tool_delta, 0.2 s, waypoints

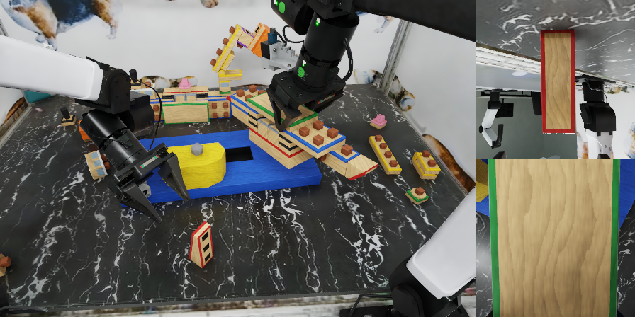R 101 306 448, -13 97 22, 83 -1 55, 64. L -113 397 325, 65 58 -50, 62 -2 78, 56. Camera 505, 0 67 74, 100 0 0

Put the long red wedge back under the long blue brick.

R497504490499505501460 L494497501502496496501
